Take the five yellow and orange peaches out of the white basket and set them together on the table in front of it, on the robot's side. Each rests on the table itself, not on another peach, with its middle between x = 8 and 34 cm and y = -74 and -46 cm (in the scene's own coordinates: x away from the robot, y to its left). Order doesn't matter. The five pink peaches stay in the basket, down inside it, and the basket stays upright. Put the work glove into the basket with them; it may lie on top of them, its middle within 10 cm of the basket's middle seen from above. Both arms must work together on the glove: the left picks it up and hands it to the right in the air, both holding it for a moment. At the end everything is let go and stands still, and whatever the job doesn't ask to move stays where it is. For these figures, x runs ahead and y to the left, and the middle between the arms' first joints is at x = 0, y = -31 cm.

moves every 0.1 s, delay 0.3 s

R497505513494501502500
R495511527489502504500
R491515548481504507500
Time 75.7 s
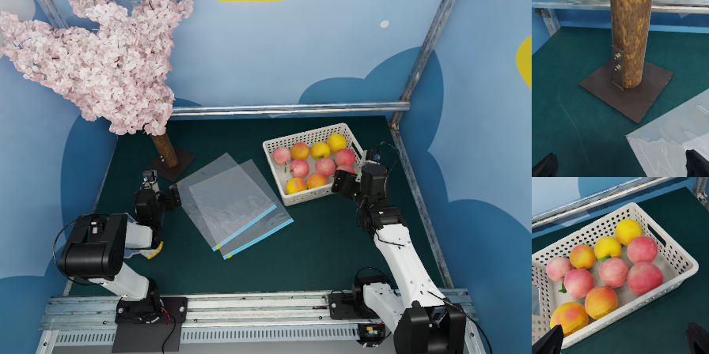C555 R561692384496552585596526488092 L409722396486539591599499516092

R489518560477506510500
R486518563475507512500
R484519560474508512500
R484521551474507512495
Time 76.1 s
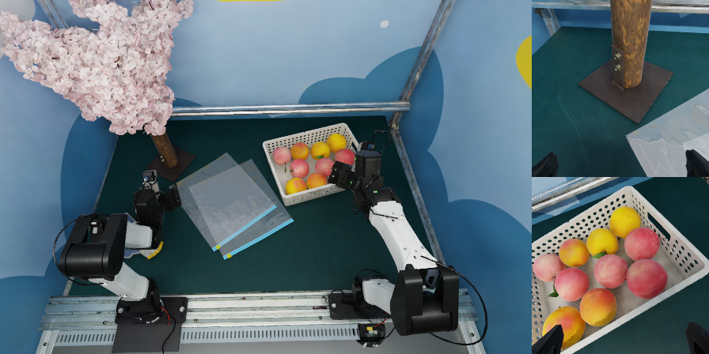C555 R560698394497565576595526482092 L409722396486539591599499516092

R485524543473506511495
R486525533474506511495
R488524527475505510500
R490523519476505509500
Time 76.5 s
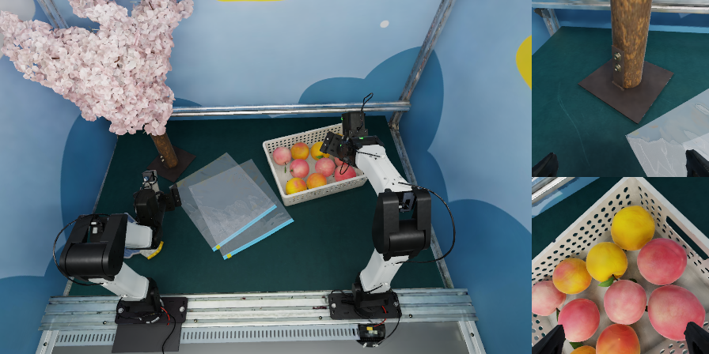C555 R556703418495580559590529468088 L409722396486539591599499516092

R490522514477504508500
R494517501482503505500
R497514489486502503500
R500511482489502502500
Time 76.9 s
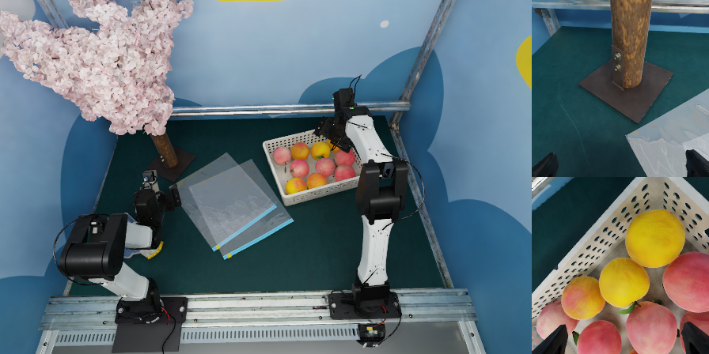C555 R552708434490589544586530459085 L409722396486539591599499516092

R500506488493501502500
R500504493496501501500
R500503495497501501500
R500503496497501501500
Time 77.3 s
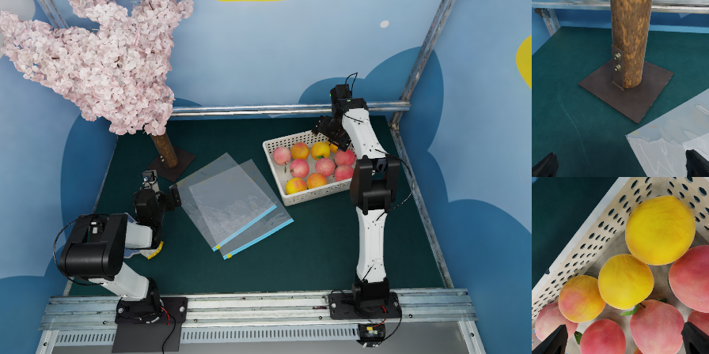C555 R551711434488593534585528455085 L409722396486539591599499516092

R500503496497501501500
R500503496497501501500
R500502496
R500502497
R500502498
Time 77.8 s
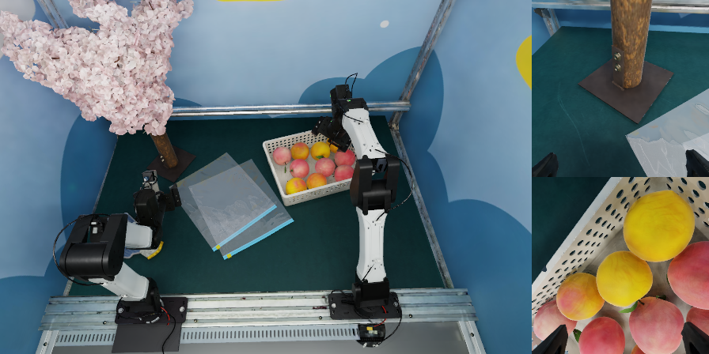C555 R551711433488593533585527454085 L409722396486539591599499516092

hold
R500502499
R500502499
R500502499
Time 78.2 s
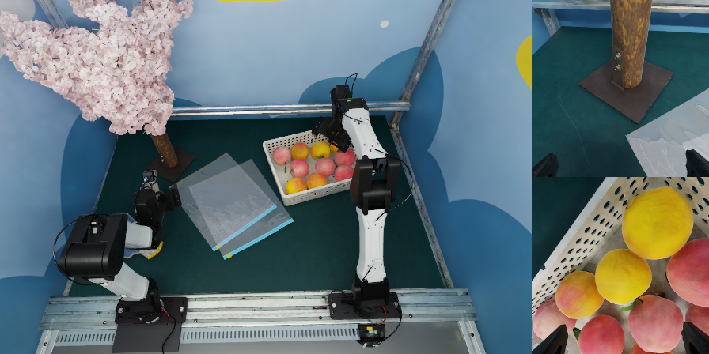C555 R551711433488594533584527454085 L409722396486539591599499516092

R500502499
R500503499
R500503499
R501504499
R500504499
R499514505496500500500
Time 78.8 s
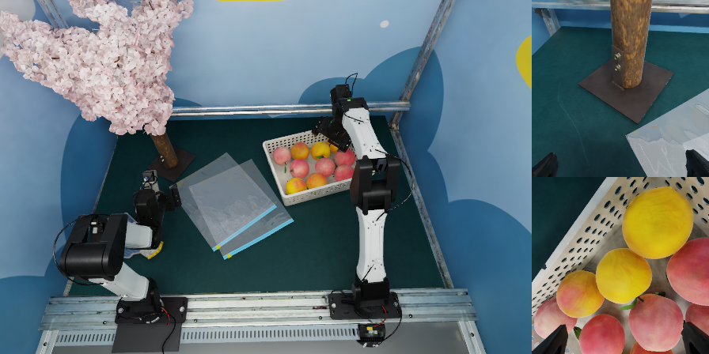C555 R551711433488594532584527454085 L409722396486539591599499516092

R499524510494500500500
R498533513493500500495
R497539509491500499495
R497535504492500499500
R496529503495500500500
R496525501497500500500
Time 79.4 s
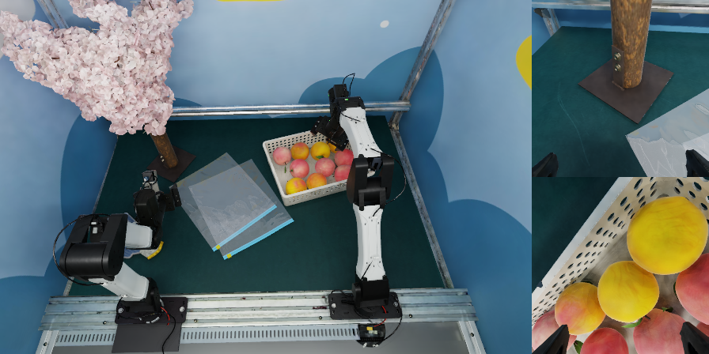C555 R550718438488595529584525453080 L409722396486539591599499516092

R496524503
R496528504
R495532505
R495531504
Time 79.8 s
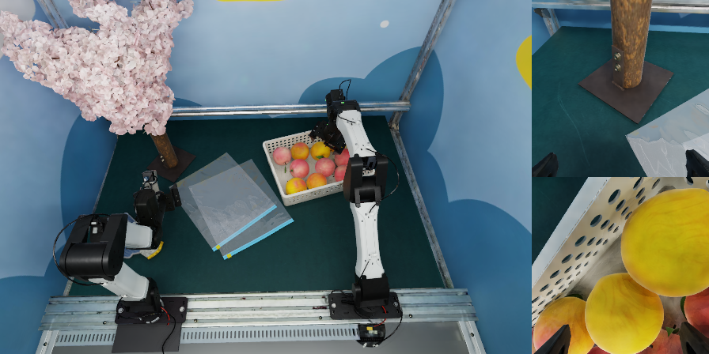C555 R550724439488596526584524451080 L409722396486539591599499516092

R495528503
R495520501
R495514500
R495511499
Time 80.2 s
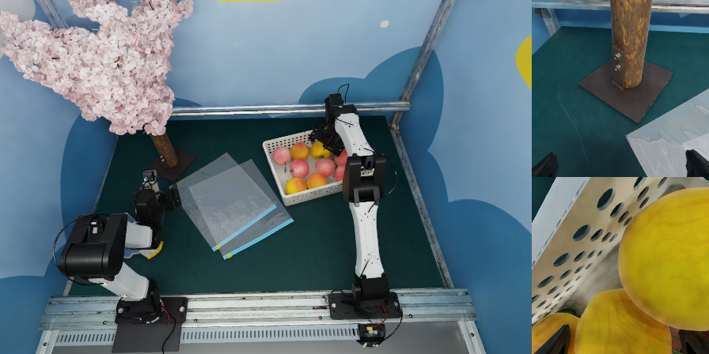C555 R550731441488596526584524451080 L409722396486539591599499516092

R495511498
R495511497
R495511497
R495511497
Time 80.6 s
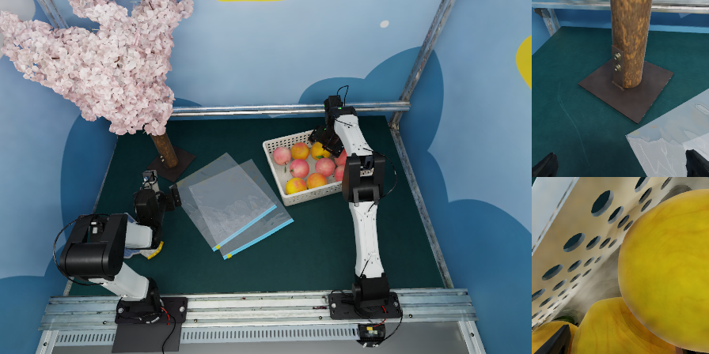C555 R550732441488596527584524451080 L409722396486539591599499516092

R495512497
R495511497
R495511497
R495511497
R495511497
R495511497
R496510497
R497508498
R500504498
R501502499
hold
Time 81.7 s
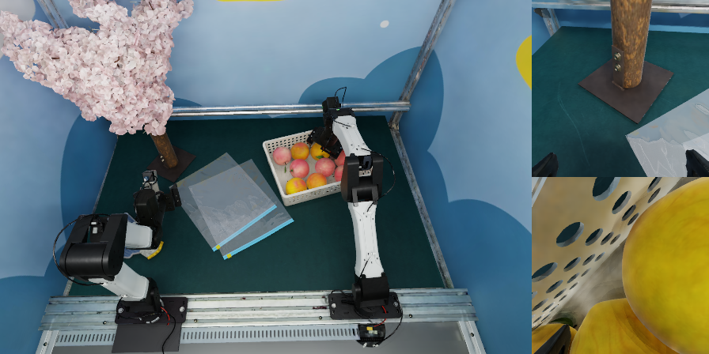C555 R549734441488596525584523451080 L409722396486539591599499516092

hold
hold
R501499499500500500495
R501499499500500500495
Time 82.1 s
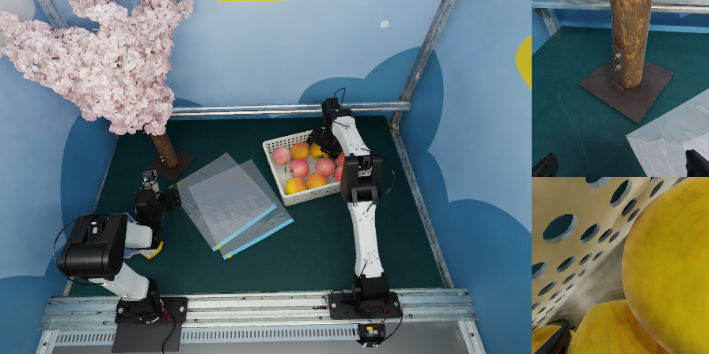C555 R549734441488596525584523451080 L409722396486539591599499516092

R501498500500500500490
R501497500500500500490
R501498500500500500490
R501497500500500500490
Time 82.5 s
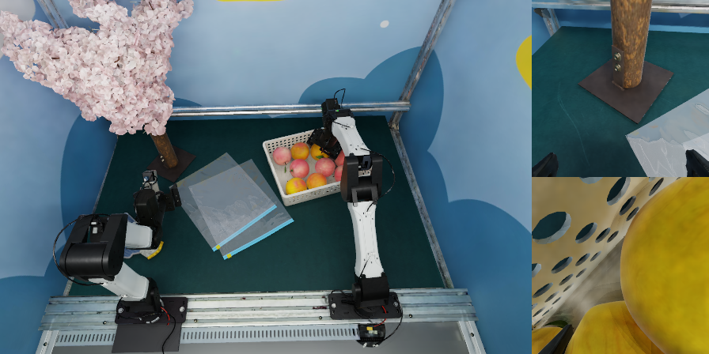C555 R549735441488596525584523451075 L409722396486539591599499516092

R501497500500500500490
R501497500500500500495
R501498500500500500495
R501483500500500500495
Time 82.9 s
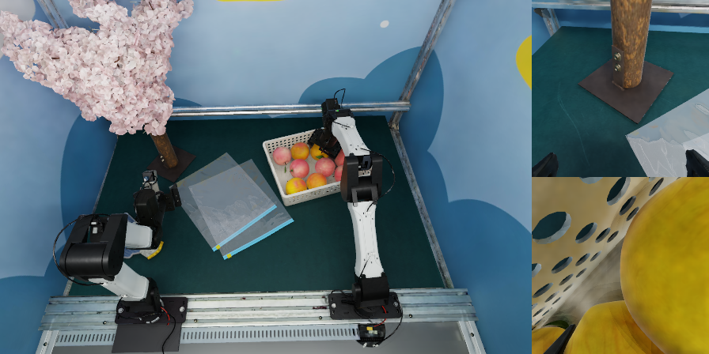C555 R549735441488596525584523451070 L409722396486539591599499516092

R500469500500500500505
R500451501503500500500
R500442498506500500500
R501440488508500501500
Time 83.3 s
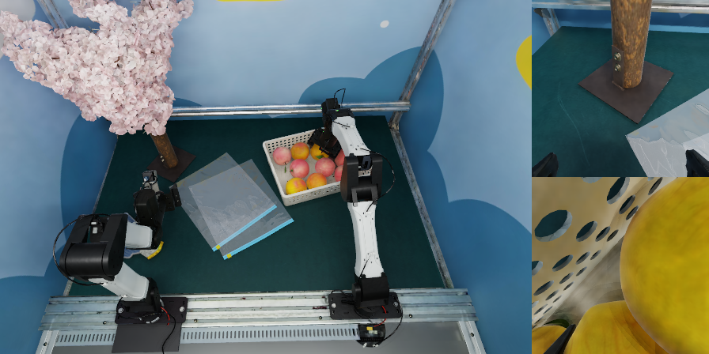C555 R548732441488596525584523451070 L409722396486539591599499516092

R502434481510500501500
R504426466512500501500
R505422461515500502500
R503436447513501500500
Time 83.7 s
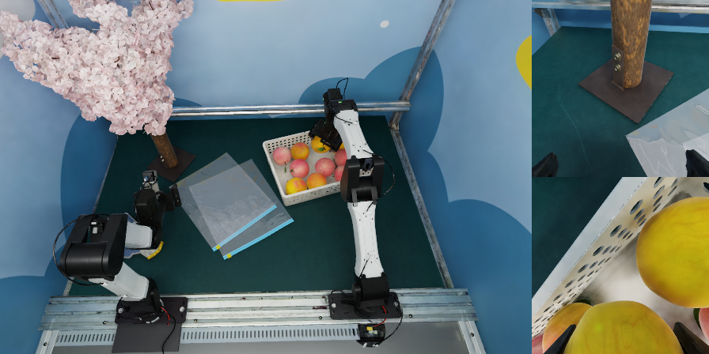C555 R549722438488596525584523451070 L409722396486539591599499516092

R499451442512501499500
R492469435511501497500
R486479432511501496500
R483482431512501495500
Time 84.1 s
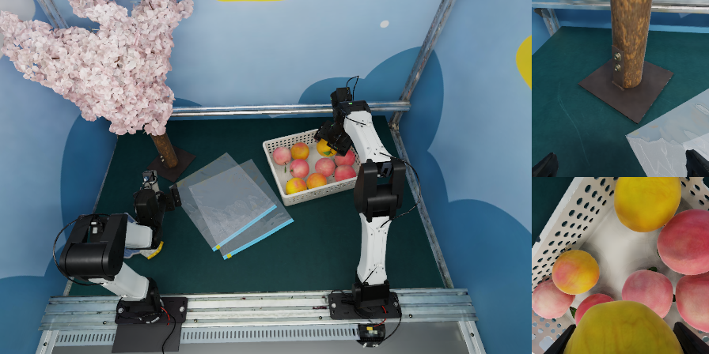C555 R550707422487594531584527453070 L409722396486539591599499516092

R485482433514503494500
R488489437514504494500
R490499439513505494500
R496522459510506496500
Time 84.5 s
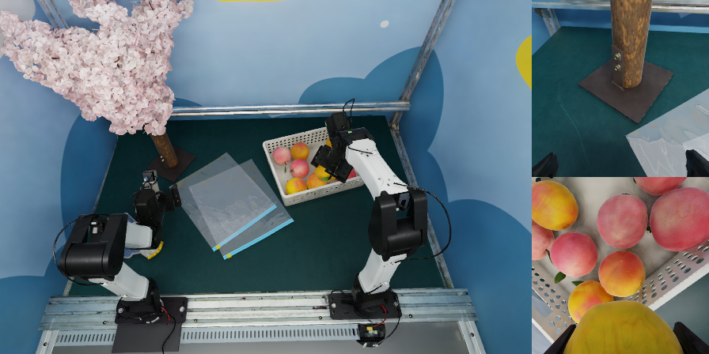C555 R545705394490594533586524455070 L409722396486539591599499516092

R500540478508506497500
R503552497508507499500
R501553506509505500500
R497538513511503502500
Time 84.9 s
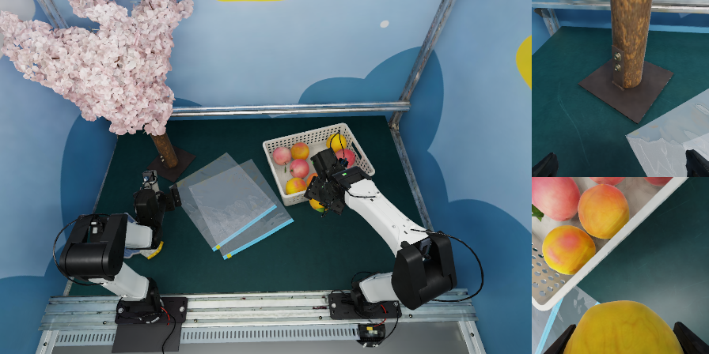C555 R540710372495592538588522458070 L409722396486539591599499516092

R495526518511502503500
R494513520511502503500
R495510519510502502500
R497504515509501501521
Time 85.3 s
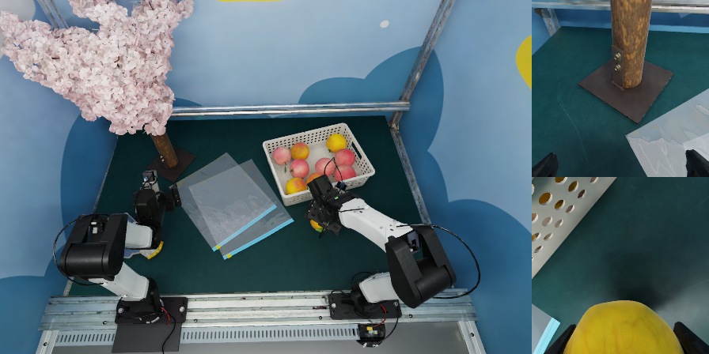C555 R542731367499593536587518454070 L409722396486539591599499516092

R498499511507501501521
R499495510506501501514
R500494508505501500500
R501495506504501499500
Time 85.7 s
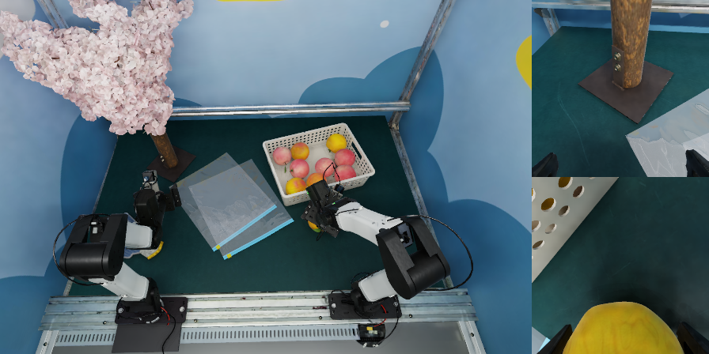C555 R541736369498591540586522454084 L409722396486539591599499516092

R501496505503501499500
R501496504503501499500
R501496504503501499500
R501496504503501499500
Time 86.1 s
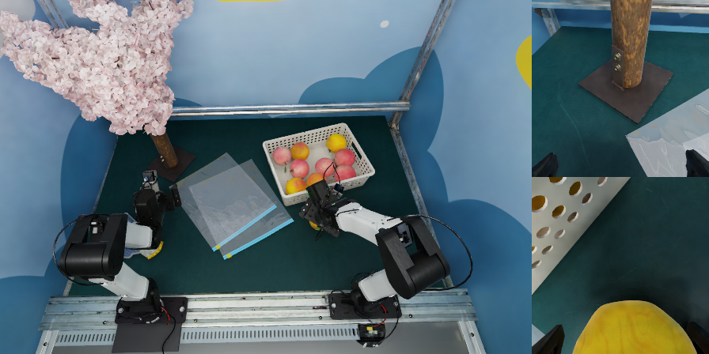C555 R541736371497591542586524455090 L409722396486539591599499516092

R501496504503501499500
R501495504503501499500
R501496504503500499500
R501496503
R501496503
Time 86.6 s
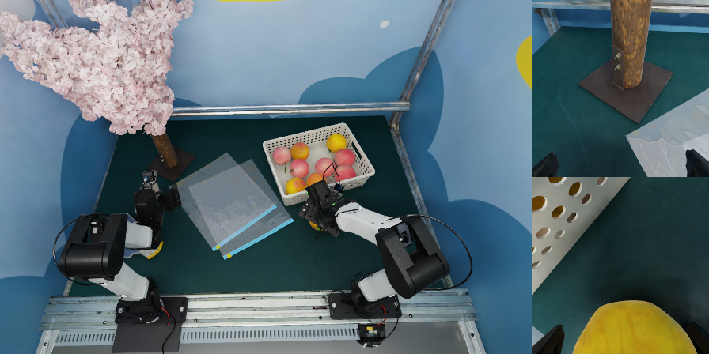C555 R541735371498590543586524455090 L409722396486539591599499516092

R501497502
R501497502
R501497502
R501497502
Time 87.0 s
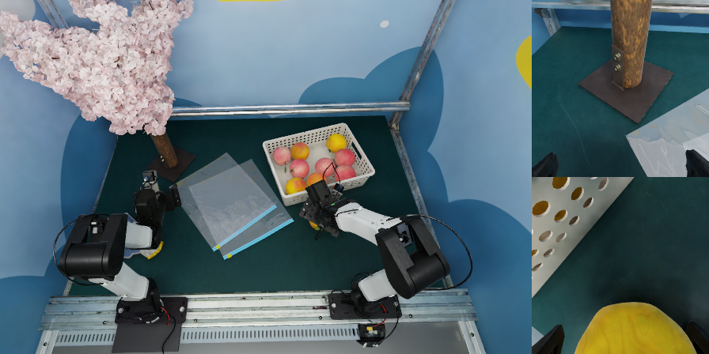C555 R541735371498590544586524455090 L409722396486539591599499516092

R501497502
R501497501
R501497501
R501497501
R501497501
R501497501
R500497501
R500498501
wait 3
R503484498
R506469495
R510451492
R511440491
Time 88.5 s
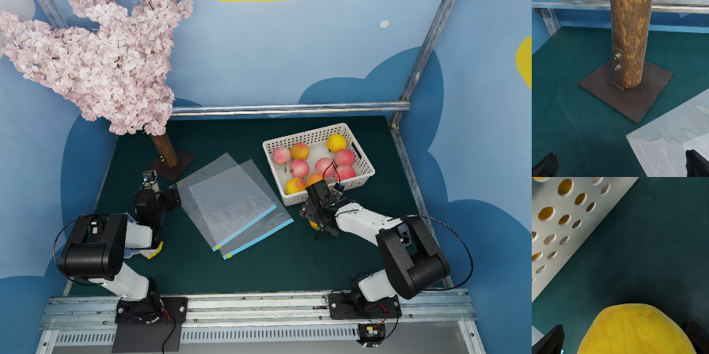C555 R541734371498589545586524455091 L409722396486539591599499516092

R516439495497500499500
R519444497494499497500
R520466520492496494500
R519486541491494491500
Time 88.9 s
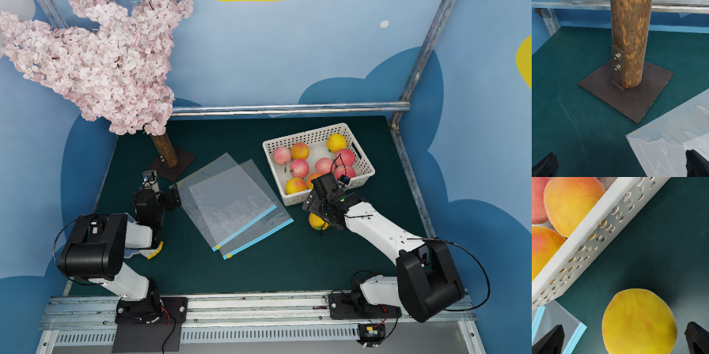C555 R543715372497586550585529456091 L409722396486539591599499516092

R517503560490492490500
R514507568492490490500
R512503572495489491500
R512500574497489491500
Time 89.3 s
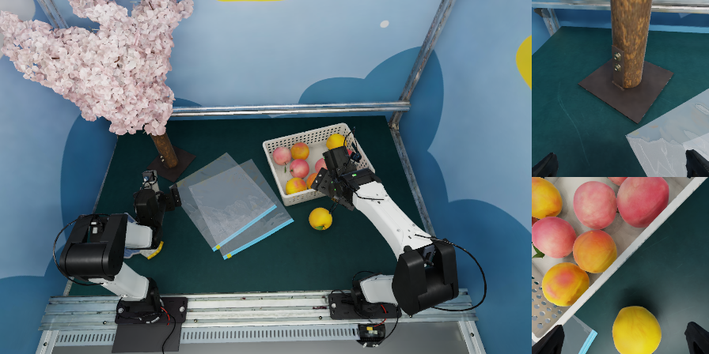C555 R549706382503588547587522455091 L409722396486539591599499516092

R512503574497490491500
R514509571496491491500
R516514568495492490495
R518517566495492490495
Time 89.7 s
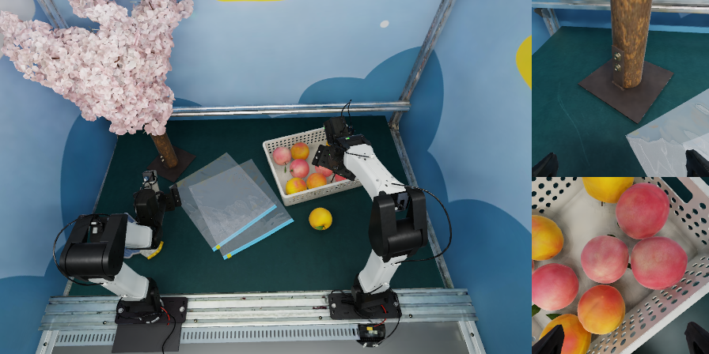C555 R553707407508589544591511461091 L409722396486539591599499516092

R517517555495493491492
R515516544494494492495
R511513522494496494500
R507510507495498496500
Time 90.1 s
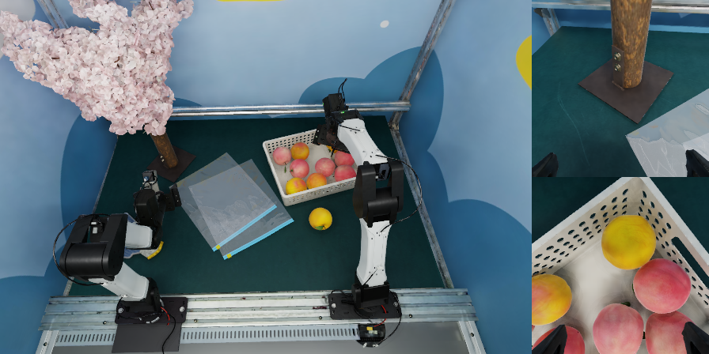C555 R556710432513589545595503468085 L409722396486539591599499516092

R506510495494499498500
R505508496496500499500
R504507498497500500500
R503507500
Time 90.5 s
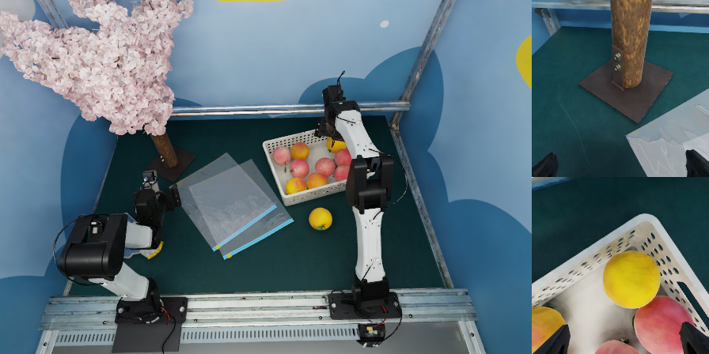C555 R559712441516589543596496472082 L409722396486539591599499516092

R503507500
R503506500
R503506500
R503507500
R503506500
R503506500
R503506500
R503506500
R503506500
R503506500
R503506501
R501505501
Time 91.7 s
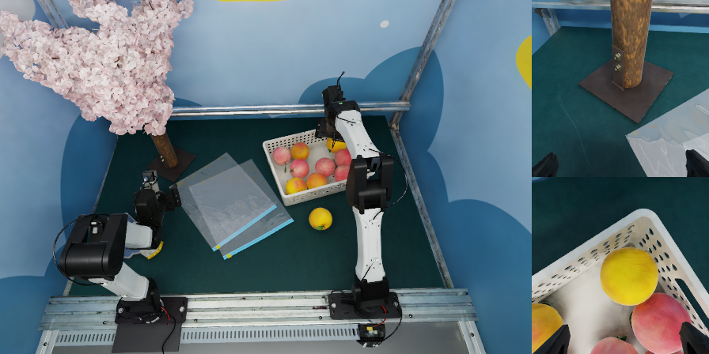C555 R559712440516589542596495472082 L409722396486539591599499516092

R500504501
R499503501
R499503500
R501512505
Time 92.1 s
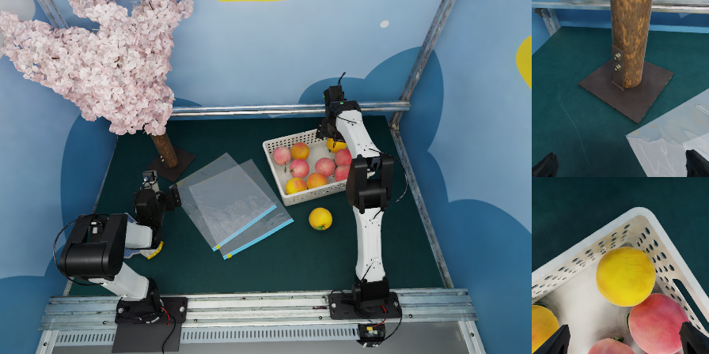C555 R560713440517589541596495472082 L409722396486539591599499516092

R504522510
R506530514
R506533516
R504528516
R502522516
R500519516
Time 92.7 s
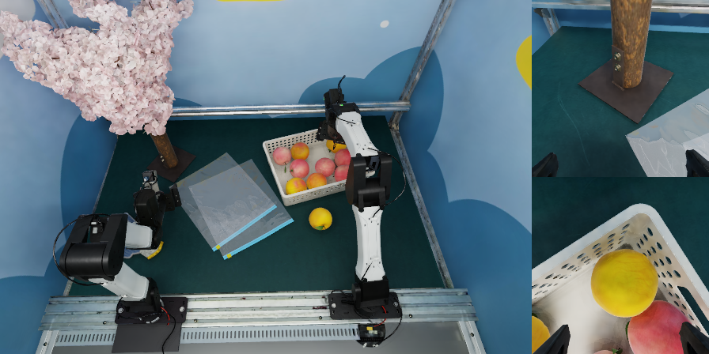C555 R561719442518590540596494472082 L409722396486539591599499516092

R500518516503499502500
R501518516503499502500
R501518515
R501515514
